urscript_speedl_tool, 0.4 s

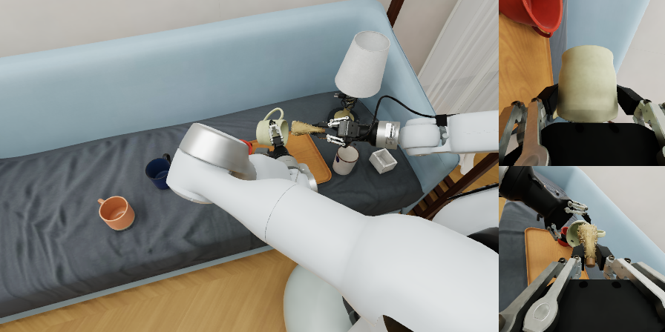R 192 723 609, -88 32 35, 13 -55 82, 22. L 79 785 651, -11 34 94, -22 -93 31, 85. Camera 974, 0 84 55, 100 0 0

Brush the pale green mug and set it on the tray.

speedl(in_tool([-0.009, -0.006, -0.001, -0.01, 0.00, 0.00]), a=5) # right
rq_move(255) # right
speedl(in_tool([-0.005, -0.002, 0.000, 0.00, -0.01, 0.01]), a=5) # left
rq_move(141) # left
